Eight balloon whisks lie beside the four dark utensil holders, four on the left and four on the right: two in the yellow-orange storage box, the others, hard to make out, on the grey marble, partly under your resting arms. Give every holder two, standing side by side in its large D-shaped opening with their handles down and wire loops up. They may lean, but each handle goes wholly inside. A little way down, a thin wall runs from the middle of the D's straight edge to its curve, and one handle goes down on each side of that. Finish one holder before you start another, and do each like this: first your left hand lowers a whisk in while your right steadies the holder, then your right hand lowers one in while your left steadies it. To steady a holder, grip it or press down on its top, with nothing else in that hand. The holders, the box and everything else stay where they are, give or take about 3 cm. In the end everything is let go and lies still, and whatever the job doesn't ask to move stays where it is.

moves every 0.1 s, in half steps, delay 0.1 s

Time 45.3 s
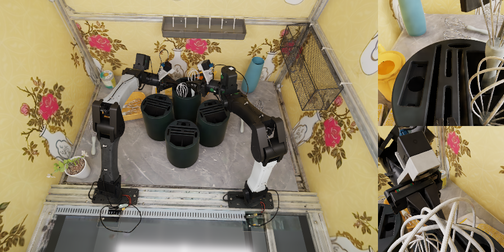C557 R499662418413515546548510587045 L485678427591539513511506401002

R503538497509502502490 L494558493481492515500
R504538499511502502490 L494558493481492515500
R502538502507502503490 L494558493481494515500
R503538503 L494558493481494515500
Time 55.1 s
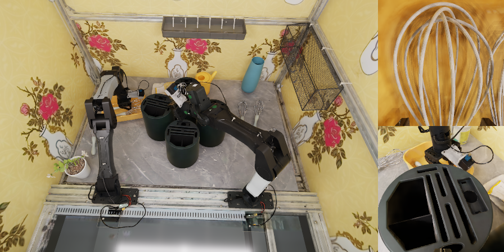C557 R476672388425549545552500585001 L412728431512599508520506402055

L526532505
L518532498
L515534495
L515534493
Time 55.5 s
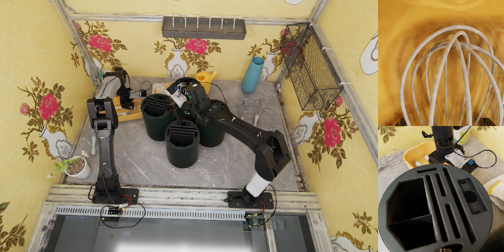C557 R476672388425549545552500585001 L415731434512599511521509403055

L515536493
L514534491494498499460
L514534491494498499460
L515532493496498499462
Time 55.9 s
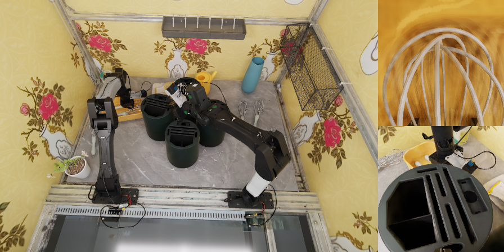C557 R476672388425549545552500585001 L415732434512599512521509403037

L514532491494498499463
L514532491494498499463
L514532491494498499463
L514506491493498497490
L514478491495498497490
R496504501 L514450491496500493490
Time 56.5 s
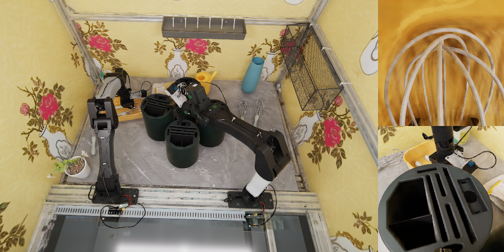C557 R476672388425549545552500585001 L415731434512599512521509403037

R495508503 L515422493497500488490
R493508504 L516428490497500486490
R491510504 L526430480498498482490
R489514505 L533438466495496479490
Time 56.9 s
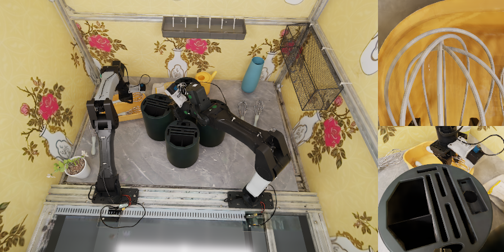C557 R476672388425549545552500585001 L416720437513598515521512403037

R489516506 L537424463499494476490
R489518506 L531420473504494479490
R490522508 L532396477511492477490
R489526506 L534384476515490474490
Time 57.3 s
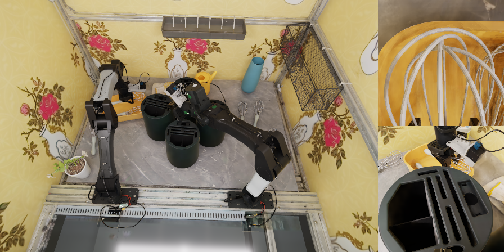C557 R476672388425548546552500585001 L419715433520597513523509403037

R487530507 L537378471516488470490
R489532506 L534398476512488473490
R490538508 L533400474514488470490
R490540508 L535402474513486468490
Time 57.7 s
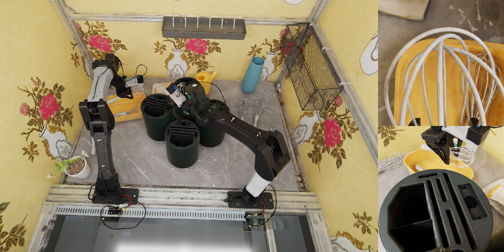C557 R475671388425547546552499586001 L421702430528594520528512405037

R490542508 L538392469515486466490
R491542506495500497500 L535400480518488471490
R493542504495500497500 L536394480522488471490
R493546504495500497500 L538394475522488469490
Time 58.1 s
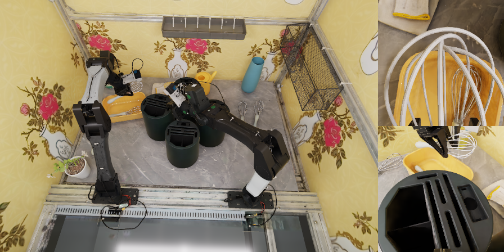C557 R475671389424546546552499585001 L424692427536590526535512407037

R493550504493500495500 L539388473521486465490
R495552503493500495500 L533400481520488469490
R495552503493500495500 L532398479522488469490
R494552501493500495500 L535398474521488467490
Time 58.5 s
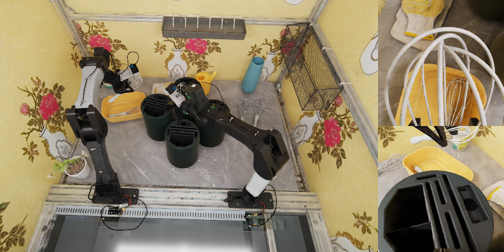C557 R474672389424546547552499585001 L427681423543584533542514410037

R494552501493500495500 L538390467523486464490
R494552501493500495500 L534402476520490469490
R494554501493500495500 L534396476524488468490
R494554501493500495500 L535398474523488466490
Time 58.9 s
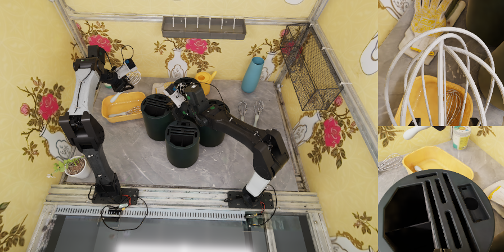C557 R474673389424546547552499585001 L431669419550575543551515415037

R496554501493500495500 L537394465523486464490
R496556501493500495500 L541380462526486461490
R496556501493500495500 L545376461530486461490
R497554503495500495500 L545384463528488461490
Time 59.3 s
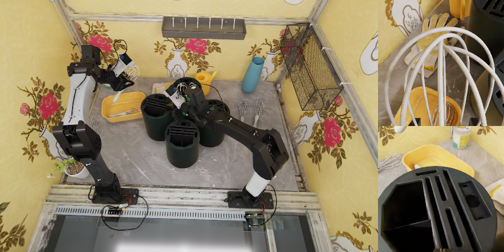C557 R474675389424546546552499585001 L434658414555565553560513421037

R495554503495500495500 L545388463530486459490
R494554501495500495500 L551388462531486456490
R496554501495500495500 L548402467528490461490
R496556501493500495500 L550394464532488460490
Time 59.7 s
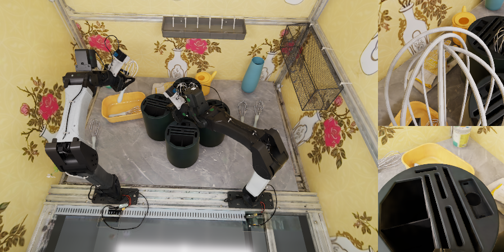C557 R474676389424546547552499585001 L438647408558551564570510429037

R496556501493500495500 L551392462535484455490
R496558501493500495500 L554404455537482453490
R498560500495500495500 L548404457539478453490
R498556500495500495500 L529414475535480464490
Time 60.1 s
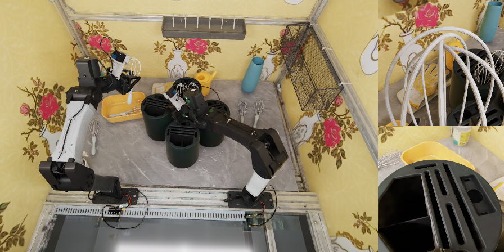C557 R474678389424546547552499585001 L446639401561534572576503435037

R498556500493500495500 L522424481533480464490
R498560500492500493500 L519436484533480464490
R498560500492500493500 L517450482528484469490
R500564500490500494500 L512450481529486473490
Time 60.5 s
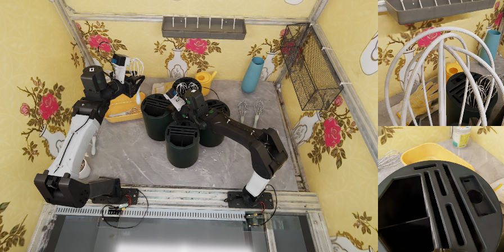C557 R474678389424544547552498585001 L451636398558519579581497441037

R500568498490500492500 L506448482529486475490
R500570498490500492500 L508456480528488477490
R502570498490500490500 L504462483523490483490
R501570496488500490500 L499462486522492487490
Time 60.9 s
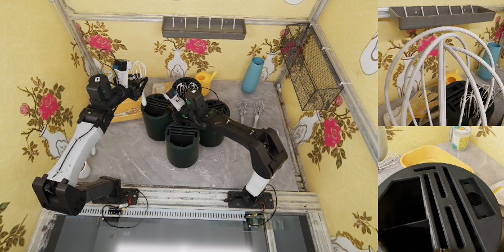C557 R473678390423543548552498585001 L454636397555511582583493445037

R501570496488500490500 L495468487520496489490
R503570495487500488500 L497474484518498490490
R503570495487500488500 L499474484517500492490
R503570495487500488500 L499466484517500492490
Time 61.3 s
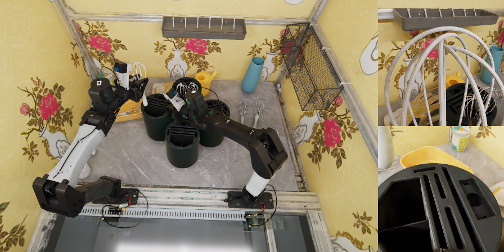C557 R473678390423542548552498585001 L453638397554509584584493447037

R503570495487500488500 L499460484517500492490
R503570495487500488500 L500462484517500492490
R503570495487500488500 L500462484517500492490
R503570495487500488500 L500464484517500492490
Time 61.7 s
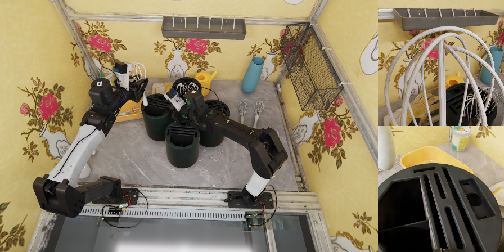C557 R473678390423542548552498585001 L453638397554508584584493447037

R503568493485500489500 L499464484515500493490
R505568493485500487500 L499466484515500493490
R508568490482500485500 L499464484515500493490
R510568490482500485500 L500466484515500495490
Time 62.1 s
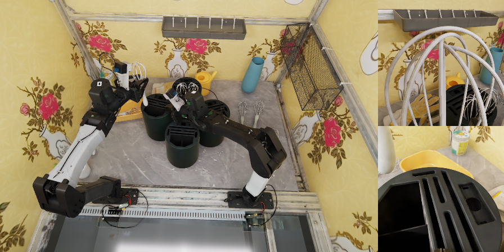C557 R472678391422540549552497585001 L453638397554507584584493447036

R510568488482500485500 L500466484515500495490
R510568488482500485500 L499466484515500495490
R510568488482500483500 L499464484515500495490
R510568488482500483500 L499464484515500495490
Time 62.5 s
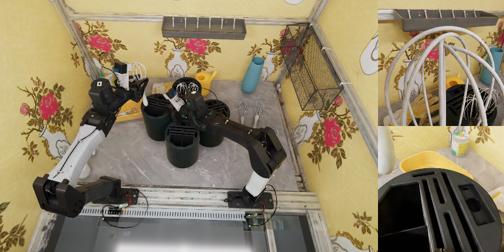C557 R472678391422539549552497585001 L453638397554507584584493447036

R510568488482500483500 L500464484515500495490
R510568488482500483500 L500464484515500495490
R510568488482500483500 L499464484515500495490
R510568488482500483500 L499466484515500495490
R510568488482500483500 L499464484515500495490
R510568488482500483500 L500464484515500495490
R510568488482500483500 L500464484515500493490
R510568488482500483500 L499464484515500495490
R510568488482500483500 L499466484515500495490
R510568488482500483500 L499466484515500495490
R510568488482500483500 L500466484515500495490
R510568488482500483500 L500464484515500495490
R510568488482500483500 L498464480523498491490
R510568488482500483500 L496464474528498488490
R510568488482500483500 L496464472532498487490
R510568488482500483500 L498454472533500484490
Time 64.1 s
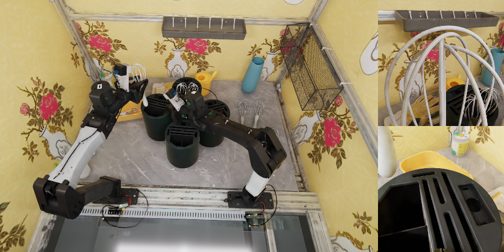C557 R472678391422539549552497585001 L453639397553505585585493447036

R510568488482500483500 L499454476530500487490
R510568488482500483500 L501460477526500488490
R510568488482500483500 L502478479523500491490
R510568488482500483500 L504494479519500492490
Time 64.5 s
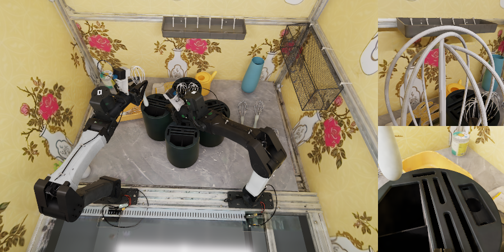C557 R472678391422539549552497585001 L453640396553499585585494447036

R510568488482500483500 L504510479517500492490
R510568488482500483500 L504514479519500492490
R510568488482500483500 L501520477519500492490
R510568488482500483500 L501524477521500491490
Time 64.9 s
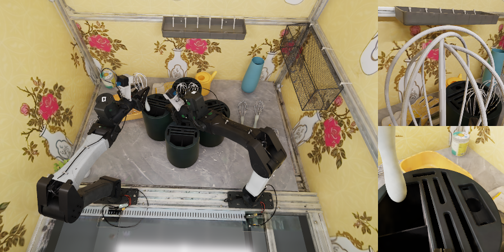C557 R472678391422539549552497585001 L453649395553500585585494447036

R510568488482500483500 L503528477523500491490
R510568488482500483500 L505532476523500491490
R510568488482500483500 L504516479523500491490
R510568488482500483500 L502518481523500491490
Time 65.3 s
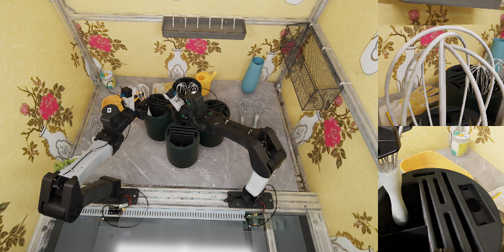C557 R472678391422539549552497585001 L454662394553500585585494447036

R510568488482500483500 L502522481523500491490
R510568488482500483500 L502510483523500491490
R510568488482500483500 L504506483521500491490
R510568488482500483500 L502494483525500490490
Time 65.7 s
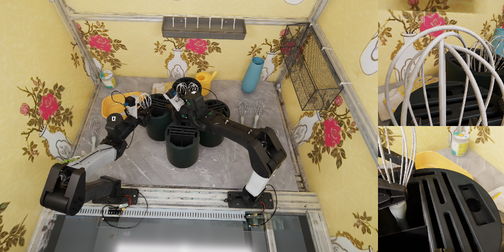C557 R472678391422539549552497585001 L454673393553500585585494447036

R510568488482500483500 L502498481521500491490
R510568488482500483500 L502504483513502493490
R510568488482500483500 L503508485505502497514
R510568488482500483500 L505510487
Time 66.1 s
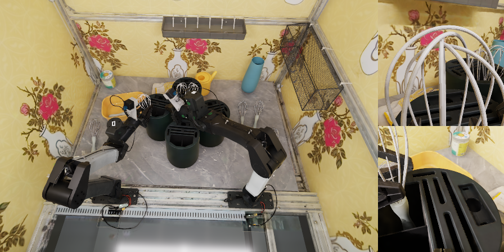C557 R472678391422539549552497585001 L454672392552490585585496447036

R510568488482500483500 L505512487
R510568488482500483500 L503512487500502498491
R510568488482500483500 L505512487500502498490
R510568488482500483500 L503512487498502498494
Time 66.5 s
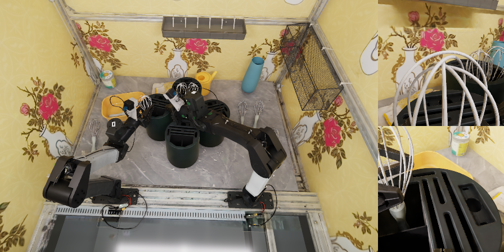C557 R472678391422539549552497585001 L454672392552489584585496447044

R510568488482500483500 L501512487
R510568488482500483500 L503512487
R510568488482500483500 L503512487
R510568488482500483500 L502512489
R510568488482500483500 L501512487
R510568488482500483500 L503512487
R510568488482500483500 L503512487
R510568488482500483500 L502512489
R510568488482500483500 L504512489498500498504
R510568488482500483500 L503512487
R510568488482500483500 L503512487
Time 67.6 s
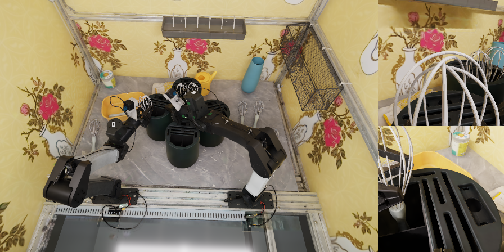C557 R472678391422539549552497585001 L454672392552489585585496447044

R510568488482500483500 L503512487
R510568488482500483500 L503512487
R510568488482500483500 L503512487
R510568488482500483500 L503512487
R510568488482500483500 L503512487
R510568488482500483500 L503512487
R510568488482500483500 L503512487
R510568488482500483500 L503512487
R510568488482500483500 L504512489498502500520
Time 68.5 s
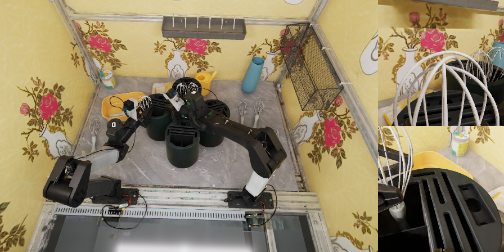C557 R472678391422539549552497585001 L454672392552488585585496447046

R510568488482500483500 L504510491498502500520
R510568488482500483500 L503508495498502500511
R510568488482500483500 L503506497
R510568488482500483500 L503506497
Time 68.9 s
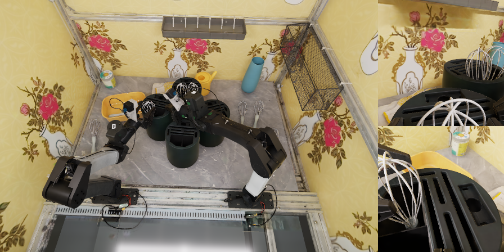C557 R472678391422539549552497585001 L453673391551488585585495448065

R510568488482500483500 L503504497
R510544488482500483500 L501496494
R510520488482500483500 L497486488
R517490484482500483500 L488466474
R522460481485500487500 L479444460
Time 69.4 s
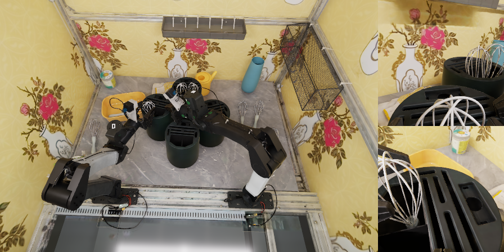C557 R473678391423542548552498585001 L453673390552490585585494448065

R542442478483506487500 L474434457503506503500
R560422476483512489500 L473442463501508506500
R581414478484520491540 L478458476498512509500
R594406481486526493540 L487466480496516511500
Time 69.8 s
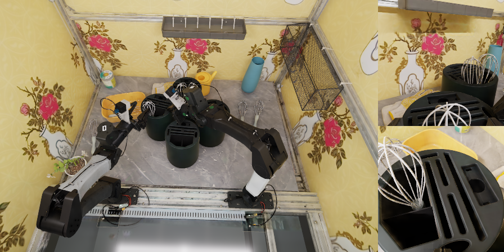C557 R476678388428554543553502585001 L449665384552489585585495447065

R583416488491524496540 L495470485500516510500
R585432487489524494522 L499466484503520512460
R591444486484524493512 L497464484506520511460
R591446486484526493500 L495458485509520512460
